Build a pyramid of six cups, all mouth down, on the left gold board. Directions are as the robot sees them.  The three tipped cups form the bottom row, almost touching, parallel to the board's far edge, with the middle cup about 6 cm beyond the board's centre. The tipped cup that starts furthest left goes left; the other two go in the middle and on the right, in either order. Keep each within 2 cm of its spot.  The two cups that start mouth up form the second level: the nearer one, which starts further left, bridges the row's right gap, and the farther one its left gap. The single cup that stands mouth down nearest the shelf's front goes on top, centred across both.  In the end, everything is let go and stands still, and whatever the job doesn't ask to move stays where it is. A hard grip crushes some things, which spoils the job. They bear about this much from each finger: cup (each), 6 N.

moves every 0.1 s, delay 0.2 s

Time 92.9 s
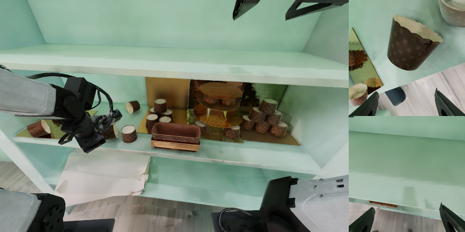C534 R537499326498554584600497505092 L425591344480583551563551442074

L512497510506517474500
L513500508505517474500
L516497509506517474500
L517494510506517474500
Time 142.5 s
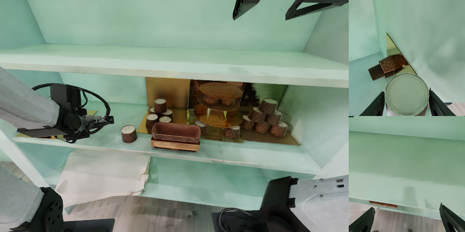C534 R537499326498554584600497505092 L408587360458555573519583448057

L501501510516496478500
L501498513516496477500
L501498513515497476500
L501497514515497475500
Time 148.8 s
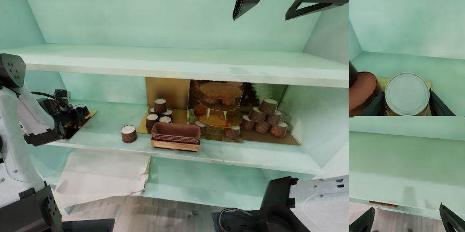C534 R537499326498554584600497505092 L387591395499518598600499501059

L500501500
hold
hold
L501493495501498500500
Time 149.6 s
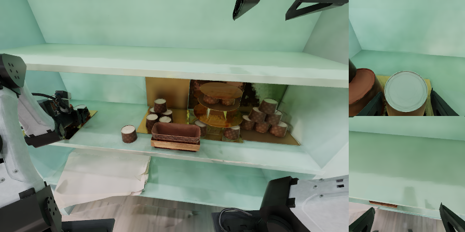C534 R537499326498554584600497505092 L389593393499520598600499501062

L497472487504494502500
L497474484503493501500
L496474483503492501500
L496469482503491498500
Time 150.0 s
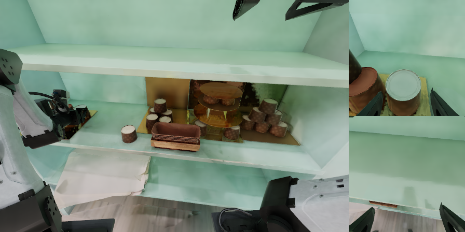C534 R537499326498554584600497505092 L389589390497519598600500504062

L496467480503490495500
L495468480502489488509
L494473481500489482509
L493478482500489479505
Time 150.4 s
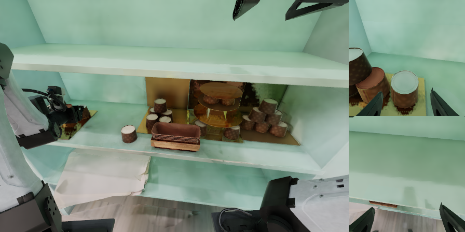C534 R537499326498554584600497505092 L389581385491518598599497510067

L492478483500489478500
L488474487502490478500
L485468490503490479500
L486471489503490478500
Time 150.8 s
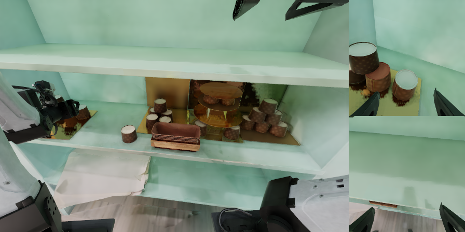C534 R537499326498554584600497505092 L387577381487524596596477518071

L487472489503491478500
L487473489503491478500
L487473489502491479500
L489472490503492479500
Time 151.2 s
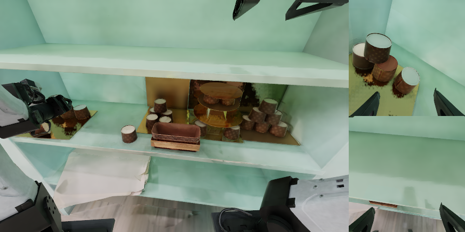C534 R537499326498554584600497505092 L383575376484532593585456530071

L490470491504492480500
L490471491504492480500
L491473491503492480500
L490474491502491480500
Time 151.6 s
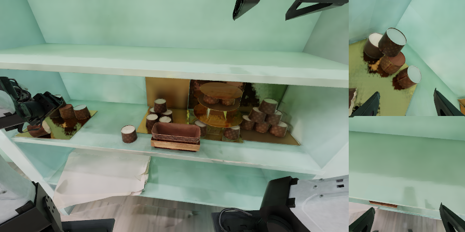C534 R537499326498554584600497505092 L379574372483540590570440539071

L490474491502490480500
L490479492501490480500
L490485492500489480500
L490483492501489481500
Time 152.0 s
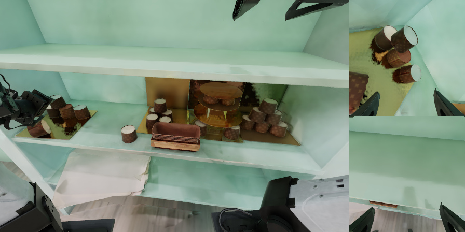C534 R537499326498554584600497505092 L376573368484549586550429549071

L490480492501488482500
L489480492500488483500
L488481493500487483500
L487484493499487484500
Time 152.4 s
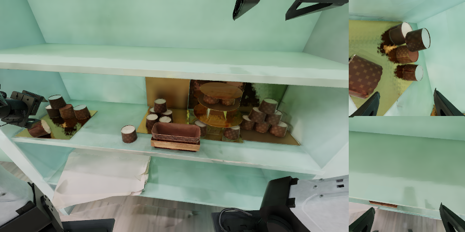C534 R537499326498554584600497505092 L373574365486557581527424559071

L487488492498486484500
L487494492497486484500
L487499492496485483500
L487506491494484483500
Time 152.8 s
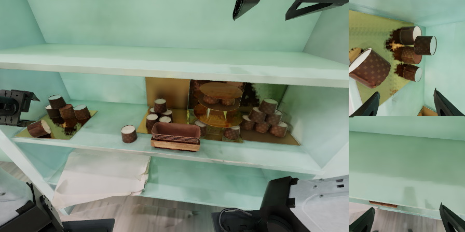C534 R537499326498554584600497505092 L370572362487563576506424564071

L488509489493484483500
L488510489493484483500
L487511488492483483500
L489506493495487489500
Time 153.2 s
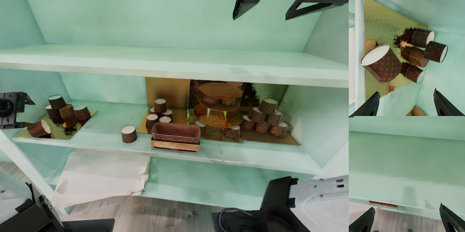C534 R537499326498554584600497505092 L368576358492571570483430570071

L490505494495488491500
L492505494495489491500
L491506493495488491500
L492504494496490493500
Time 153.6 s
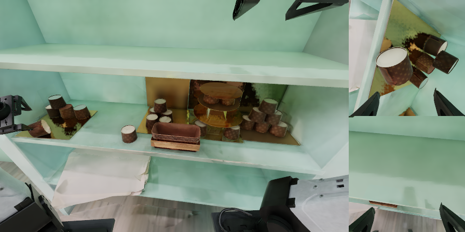C534 R537499326498554584600497505092 L366580356495577564467438571071

L492503495496491494500
L491503496496491494500
L491505496495490493500
L491506495495490493500
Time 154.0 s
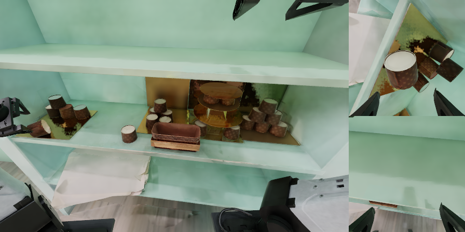C534 R537499326498554584600497505092 L365582355497579561458444571071

L492503496496491495500
L493500497497493498500
L495498497498495499500
L496498497498496500500
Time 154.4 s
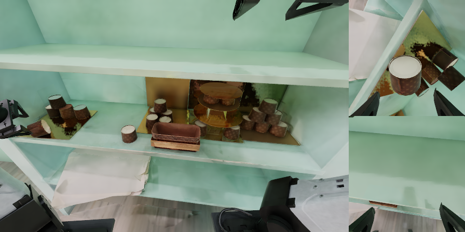C534 R537499326498554584600497505092 L363584354499582558450449570071

L496498498498497500500
L496499498498497500500
L496499498499497500500
L498500498
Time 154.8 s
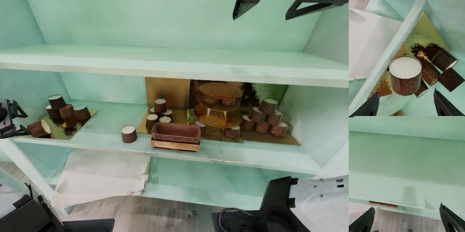C534 R537499326498554584600497505092 L363584354498582557449450570071

hold
hold
hold
hold
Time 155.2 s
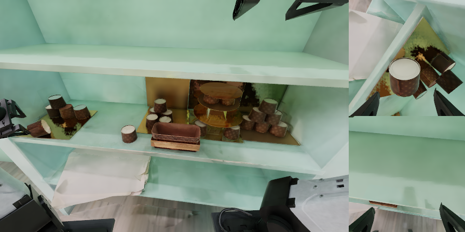C534 R537499326498554584600497505092 L362584354497582556448450569071

L497506502499500501500
L494512504498499501500
L496518507497498501500
L498517511497499502500
L501514511497499502500
L503512512497500502500
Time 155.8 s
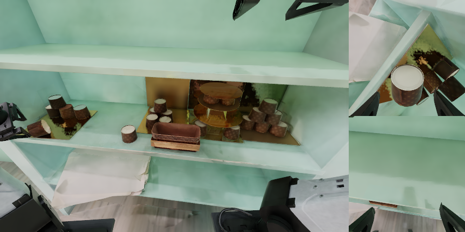C534 R537499326498554584600497505092 L360588354495584554446453569071

L503508509
L501506509
L500505509
L502507511
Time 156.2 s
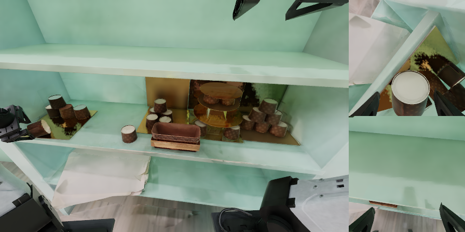C534 R537499326498554584600497505092 L361591355494586551446454570071

L502505510
L502505510
L501506510
L501504510
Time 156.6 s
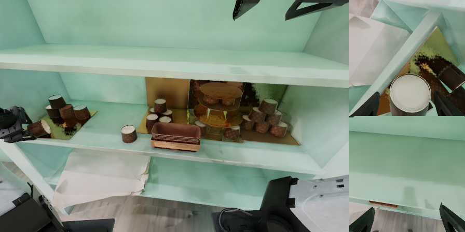C534 R537499326498554584600497505092 L361593357494586551445455570071

L502502508501502501493
L501500507501502502493
L501499507
L501499507
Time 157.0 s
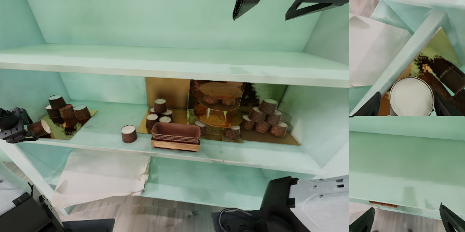C534 R537499326498554584600497505092 L361595357494586550445455571065

L502499507
L502500506
L501500503
hold
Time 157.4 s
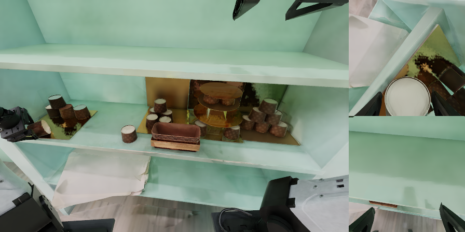C534 R537499326498554584600497505092 L361594359494586551447454571065

hold
hold
L500500501500500500492
L500500501500500500492
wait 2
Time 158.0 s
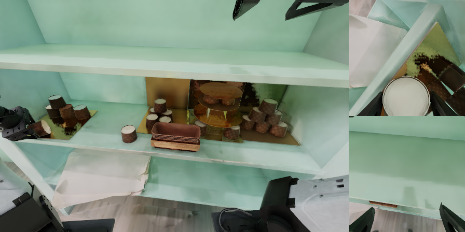C534 R537499326498554584600497505092 L361595359494586551447454571058

hold
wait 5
L501492498503500501500
L503485497506500502500
L505478496511500502500
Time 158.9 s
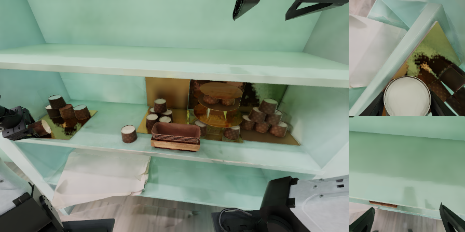C534 R537499326498554584600497505092 L361594359493585552447453571058

L509472492515500501500
L511469496517503505500
L510471498517506509500
L513479501513509513500
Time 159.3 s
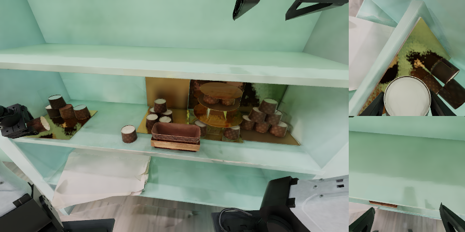C534 R537499326498554584600497505092 L360589360487577562452441564058

L515485501508511515500
L517489501504512518500
L516490501503513521500
L517492502501513523500
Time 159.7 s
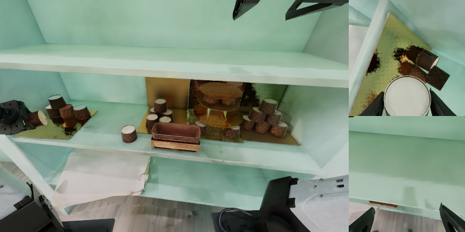C534 R537499326498554584600497505092 L361584362480566572467426559058

L515495500499512524500
L514497499497510525500
L513498499497510525500
L512499498496509525500
